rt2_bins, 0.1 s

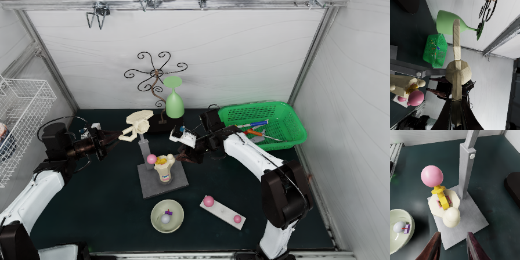R 335 -12 185, 9 78 -62, 99 -13 -3, 35. L 348 191 281, 56 -82 -14, 25 0 97, 14. Camera -140 -65 878, 65 0 -76, -1 -100 0

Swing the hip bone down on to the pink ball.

0 128 128 128 128 128 128 161 124 127 126 133 115 124 231
